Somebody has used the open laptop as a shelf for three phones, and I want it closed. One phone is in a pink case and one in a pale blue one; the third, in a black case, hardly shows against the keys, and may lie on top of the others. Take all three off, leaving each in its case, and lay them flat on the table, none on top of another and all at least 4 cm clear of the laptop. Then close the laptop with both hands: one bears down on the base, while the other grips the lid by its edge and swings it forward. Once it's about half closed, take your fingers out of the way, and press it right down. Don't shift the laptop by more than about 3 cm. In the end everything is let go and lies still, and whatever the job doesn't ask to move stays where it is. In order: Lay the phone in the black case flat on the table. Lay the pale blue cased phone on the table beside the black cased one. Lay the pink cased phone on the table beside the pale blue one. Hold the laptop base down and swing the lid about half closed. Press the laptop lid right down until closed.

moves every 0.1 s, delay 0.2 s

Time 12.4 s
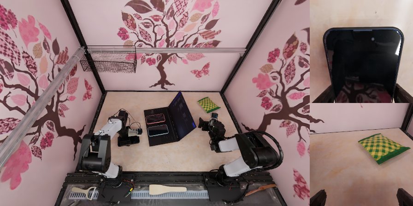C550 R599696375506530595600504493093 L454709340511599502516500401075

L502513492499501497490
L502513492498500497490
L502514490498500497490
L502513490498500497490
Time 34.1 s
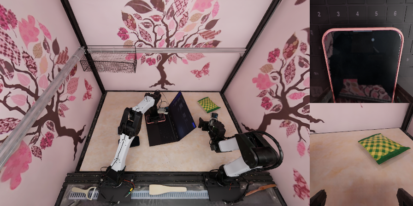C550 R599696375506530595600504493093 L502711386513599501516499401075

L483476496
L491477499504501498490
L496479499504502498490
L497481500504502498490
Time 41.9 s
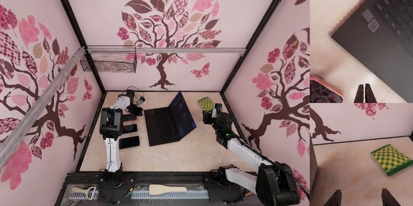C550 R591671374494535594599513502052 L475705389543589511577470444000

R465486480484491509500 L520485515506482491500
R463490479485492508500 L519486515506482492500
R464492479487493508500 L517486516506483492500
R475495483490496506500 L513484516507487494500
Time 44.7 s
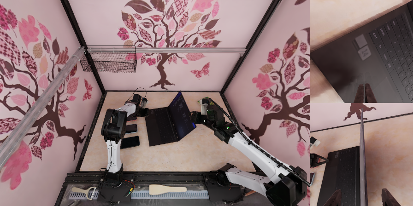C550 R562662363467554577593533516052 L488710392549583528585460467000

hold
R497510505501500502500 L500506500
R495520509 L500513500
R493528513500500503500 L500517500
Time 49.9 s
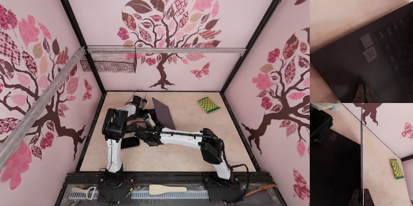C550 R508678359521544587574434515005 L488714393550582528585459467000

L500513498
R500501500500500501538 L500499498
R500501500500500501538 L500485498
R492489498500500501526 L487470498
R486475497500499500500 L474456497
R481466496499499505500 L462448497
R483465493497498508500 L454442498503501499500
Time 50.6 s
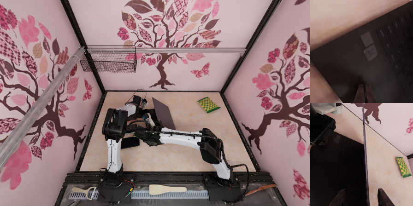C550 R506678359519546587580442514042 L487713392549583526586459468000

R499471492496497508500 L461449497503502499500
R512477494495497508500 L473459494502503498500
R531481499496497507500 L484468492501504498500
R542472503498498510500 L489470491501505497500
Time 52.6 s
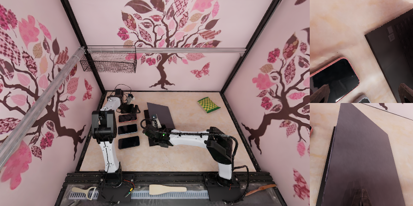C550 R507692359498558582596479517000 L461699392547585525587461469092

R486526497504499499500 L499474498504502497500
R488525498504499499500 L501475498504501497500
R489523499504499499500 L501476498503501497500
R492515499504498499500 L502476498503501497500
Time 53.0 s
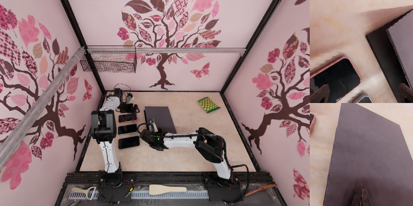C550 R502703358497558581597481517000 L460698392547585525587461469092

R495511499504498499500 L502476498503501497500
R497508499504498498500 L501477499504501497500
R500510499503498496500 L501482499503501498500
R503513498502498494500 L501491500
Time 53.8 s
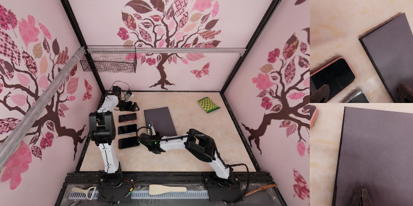C550 R497713359494557582598488515000 L461690392550582528585460467092

R507516495501497491500 L500505500
R508516494500497491500 L500505500
R509516494499496490500 L500504500
R510516493499496489500 L500504500
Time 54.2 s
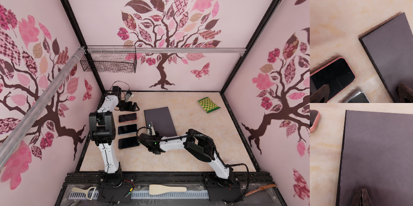C550 R496713359493554584599491514000 L461690392550582528585460466092

R511516493498496488500 L500504500
R511516493498496488500 L500504500
R511516493498496488500 L500504500
R511516493498496488500 L500504500
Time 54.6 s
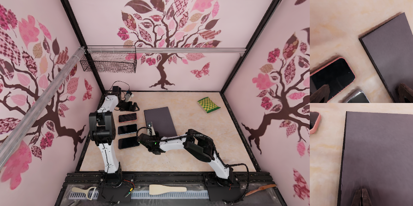C550 R496713360493554584599492514000 L461690392550582528585460466092

R511515493498497489500 L500504500
R510515494497497490500 L500504500
R510514494497498491500 L500503500
R509514494496499493500
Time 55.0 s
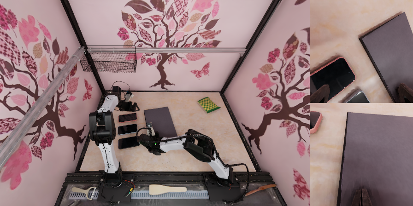C550 R496713359493552585598489515000 L461691392550582527585460467092

R509514495496499493500
R509514495496499494500
R509514495496499494500
R509514495496499494500
R509514495496499494500
R509514495496499494500
R509514495496499494500
R509514495496499494500
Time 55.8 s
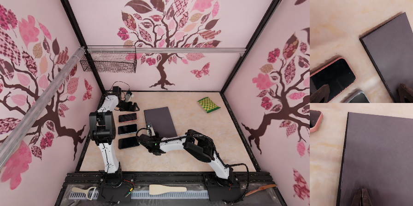C550 R496713359493552585598487516000 L461691392550582527585460467092

R509498495496499494500
R509482495496499494500
R513461493496500494500
R513440492497500496500
R512426492500501501540
R502428498504501508540
R498420500507502513540
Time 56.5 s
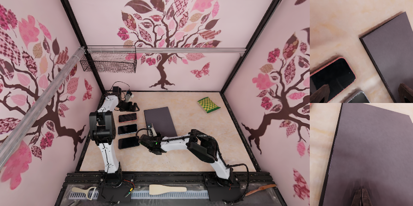C550 R502711355500560580594474520008 L461692392550582527585460467092

R494433504507503514540
R493444506507503514540
R489451508508503515527
R486452509508503516511
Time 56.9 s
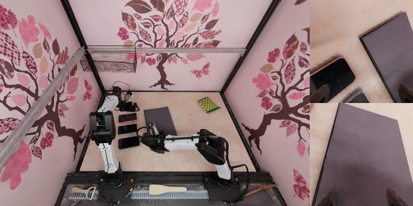C550 R506702352501562578593471522074 L461692392550582527585460467092

R486452510509503517500
R485451510509503517500
R485454510509503516500
R487461509508503513500
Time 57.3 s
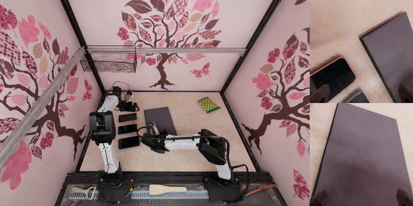C550 R506701352501562578593471522092 L461692392550582527585460467092

R491474507506503509500
R497489504503502504500
R500499502
hold
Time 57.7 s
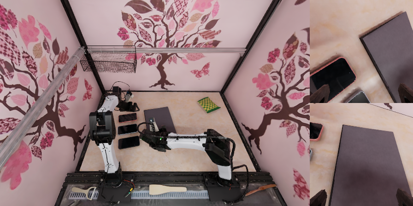C550 R503691354495557582597482518092 L461692392550582527585460467092

hold
hold
hold
hold
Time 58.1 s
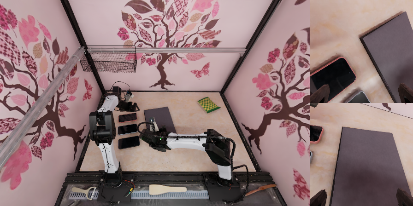C550 R503690355495556583597482518092 L461692392550582527585460467092

hold
hold
hold
hold
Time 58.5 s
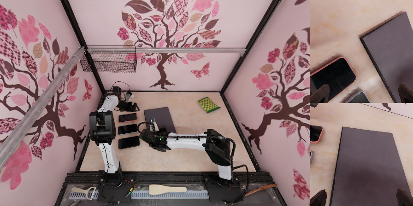C550 R503690355495556583597482518092 L461692392550582527585460467092

R501502500
R501502500
R501502500
R501502500
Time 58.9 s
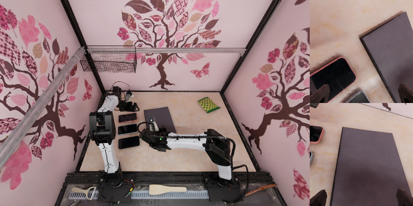C550 R503690355495556583597482517092 L461692392550582527585460467092

R501502500
R501502500
R501502500
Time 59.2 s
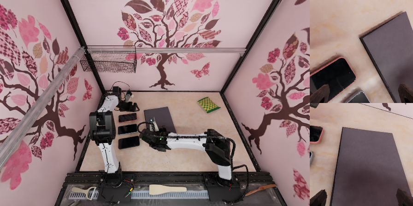C550 R503690355495556583597482517092 L461692392550582527585460467092

R501502499
R501502499
R500502499
R501502499
R501502500
done
